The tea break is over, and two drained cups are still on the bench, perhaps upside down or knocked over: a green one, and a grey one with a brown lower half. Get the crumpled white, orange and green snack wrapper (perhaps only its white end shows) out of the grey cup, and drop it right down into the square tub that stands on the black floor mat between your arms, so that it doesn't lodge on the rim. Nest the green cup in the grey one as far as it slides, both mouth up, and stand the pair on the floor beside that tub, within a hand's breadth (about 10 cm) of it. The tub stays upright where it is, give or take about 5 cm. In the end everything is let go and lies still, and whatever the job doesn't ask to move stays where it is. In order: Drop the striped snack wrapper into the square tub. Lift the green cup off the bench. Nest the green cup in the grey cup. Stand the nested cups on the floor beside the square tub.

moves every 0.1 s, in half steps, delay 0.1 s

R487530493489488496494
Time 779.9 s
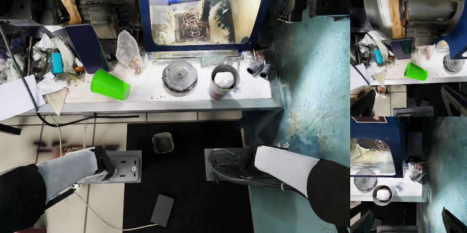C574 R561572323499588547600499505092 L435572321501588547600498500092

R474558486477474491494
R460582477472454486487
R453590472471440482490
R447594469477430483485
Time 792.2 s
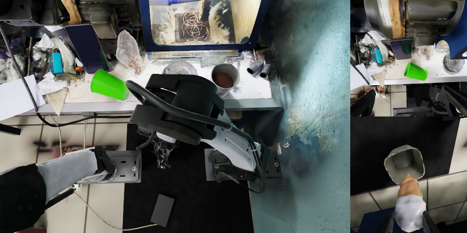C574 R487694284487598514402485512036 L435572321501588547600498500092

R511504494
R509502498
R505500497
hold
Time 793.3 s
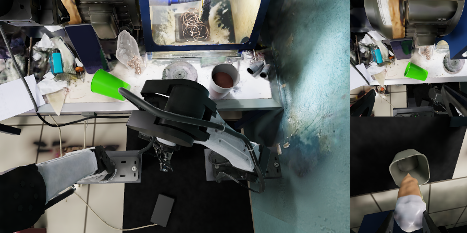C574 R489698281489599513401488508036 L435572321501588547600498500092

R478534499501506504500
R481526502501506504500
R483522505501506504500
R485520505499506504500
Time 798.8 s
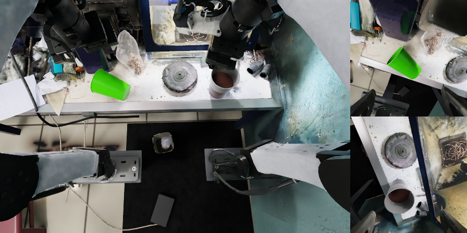C574 R525596322487596523528482594086 L449602319490598517591502542092

R574424519512582529500 L521584478505418534500
R577424512514580530500 L516578473517422538500
R576424508514580530500 L514572472526426540500
R576424497515580528500 L508562471537432540500
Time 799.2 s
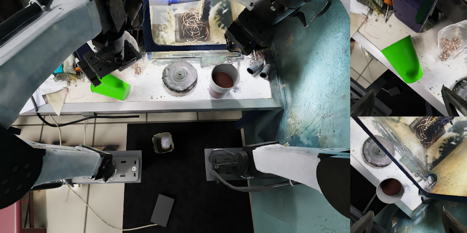C574 R538587326489594532568483572090 L456617314470595508570516569092

R577424495517580528500 L505554475545436540500
R576426489519578528500 L507534487551446531500
R575428483519578528500 L512518502556454524500
R562442476515568526500 L504502511544468515500
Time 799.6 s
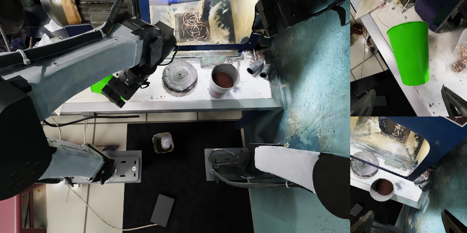C574 R552579326495591540593489536090 L459627309451586513548513587092

R550458474512560523500 L496498511529478510500
R527470479509538516500 L490496508517488508500
R511476486510520510500 L495498505511494506500
R500476492511508506500 L495500505507498506500
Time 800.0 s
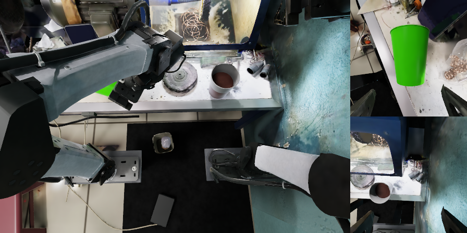C574 R561575324499590543600497508090 L460626310446582519537503593092

R498476491509504504500 L497500504505500505500
R498478491510502502500
R498478491510502502500
R497480493508502502500
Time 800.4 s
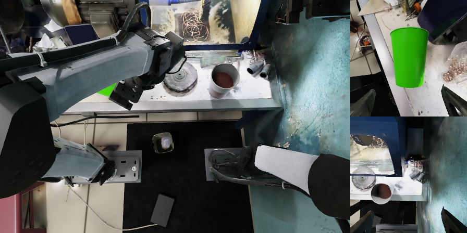C574 R561574324499590544600499505090 L459626310445581521536501593092

R499486496
R500494500
hold
hold
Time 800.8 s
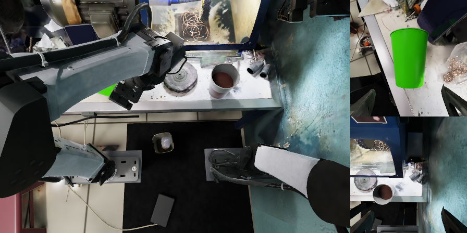C574 R561572323499588547600499505090 L459626310444580521537501593092

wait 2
L491526494497500504500
L482546490495498505500
L478548487493498507500
L476538495495498505500
L477530503
